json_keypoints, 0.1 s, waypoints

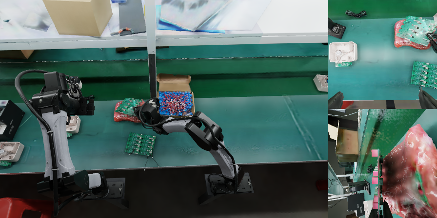R 410 160 93, 70 59 -39, -22 -34 -91, 5. L 271 351 326, 49 1 -87, -2 -100 -2, 92. Camera -168 34 985, 54 -3 -84, -4 -100 1
{"right": {"points": [325.9, 88.3, 139.5, 413.0, 163.9, 104.0, 407.6, 155.2, 81.2]}, "left": {"points": [212.3, 350.4, 430.6, 269.4, 295.6, 324.5, 272.0, 407.3, 327.0]}}

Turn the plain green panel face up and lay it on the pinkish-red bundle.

{"right": {"points": [325.2, 88.1, 137.2, 413.3, 168.1, 110.1, 403.8, 152.1, 69.3]}, "left": {"points": [212.4, 350.4, 430.7, 269.5, 295.5, 324.6, 272.1, 407.3, 327.1]}}
